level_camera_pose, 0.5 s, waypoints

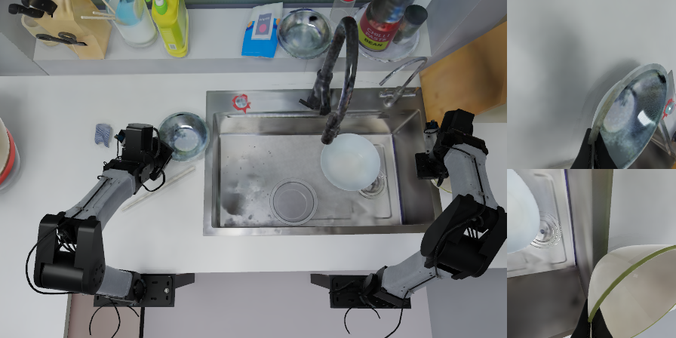R 492 977 240, 27 96 -3, 96 -27 0, 3. L -244 998 301, 17 88 45, 56 -46 69, 4. Camera 1239, 0 97 25, 100 0 0
R623744310527596497596473500003 L439749325517588545556454569004

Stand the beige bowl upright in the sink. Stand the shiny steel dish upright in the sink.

R624736311530596498596470499000 L439741325518587546556453568000
